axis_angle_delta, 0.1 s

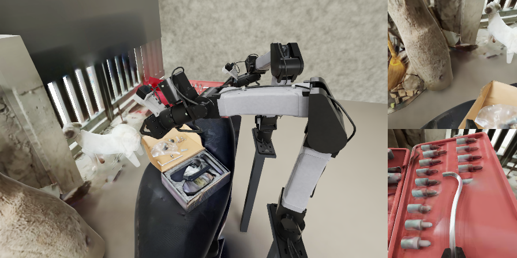R 202 -475 163, 88 -11 -46, -5 -99 14, 5. L 445 77 254, 79 -27 -54, -33 -94 -2, 27. Camera 235 607 625, 9 -82 -56, -99 -11 0

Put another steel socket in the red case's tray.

right position: 0.0 0.0 0.0; rotation: 0.98 -0.05 0.18 0.1; gripper: 0.0
left position: -1.1 1.6 2.2; rotation: -0.30 -0.81 0.50 2.9; gripper: 2.8
